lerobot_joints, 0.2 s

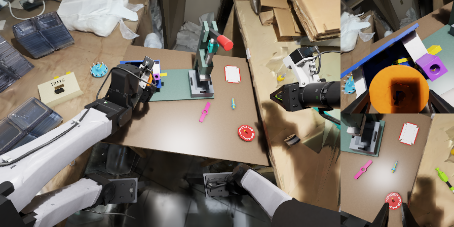R joints -37 69 74 -72 -22 -43, 242 -332 227, 51 9 -85, 18 -98 0, 19. L joints -26 78 42 4 -14 18, 379 95 149, 84 -14 -52, -38 -84 -39, 77. Camera 32 10 599, 41 -4 -91, -6 -100 1
{"right_j1.pos": -37.4, "right_j2.pos": 68.7, "right_j3.pos": 73.8, "right_j4.pos": -72.0, "right_j5.pos": -21.8, "right_j6.pos": -43.4, "right_grip.pos": 21, "left_j1.pos": -26.3, "left_j2.pos": 77.9, "left_j3.pos": 42.4, "left_j4.pos": 3.6, "left_j5.pos": -13.8, "left_j6.pos": 17.6, "left_grip.pos": 84}

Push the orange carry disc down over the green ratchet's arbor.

{"right_j1.pos": -37.4, "right_j2.pos": 68.7, "right_j3.pos": 73.8, "right_j4.pos": -72.0, "right_j5.pos": -21.8, "right_j6.pos": -43.4, "right_grip.pos": 21, "left_j1.pos": -26.0, "left_j2.pos": 78.3, "left_j3.pos": 41.0, "left_j4.pos": 8.0, "left_j5.pos": -14.3, "left_j6.pos": 18.4, "left_grip.pos": 39}
